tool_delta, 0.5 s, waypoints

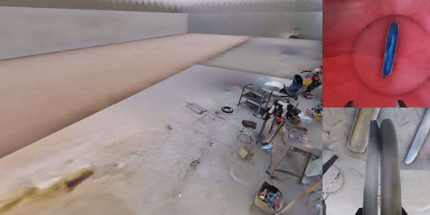R 2325 1623 2454, 11 98 -14, -17 -12 -98, 33. L 2886 2171 3308, 11 98 15, 73 2 -68, 41. Camera 2513, 0 49 87, 100 0 0

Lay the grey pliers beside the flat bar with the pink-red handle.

R548654537492539524467 L520498507503510498499
